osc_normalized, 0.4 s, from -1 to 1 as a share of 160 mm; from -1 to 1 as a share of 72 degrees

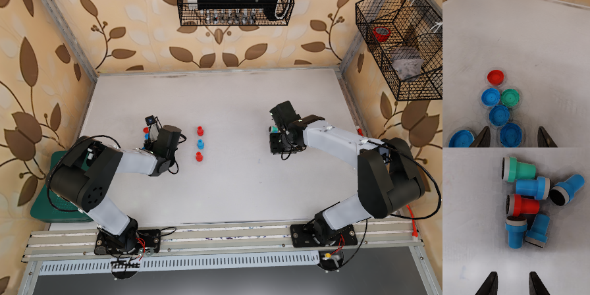R 294 -205 59, 36 0 -93, 1 -100 1, 31. L 359 239 47, 79 33 -52, 39 -92 1, 44. Camera -174 10 831, 52 -1 -85, -3 -100 -1

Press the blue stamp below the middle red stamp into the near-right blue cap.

[0.000, 0.000, 0.000, 0.000, 0.000, 0.000, 0.39, 0.001, -0.003, -0.004, 0.000, -0.001, 0.001, 0.15]
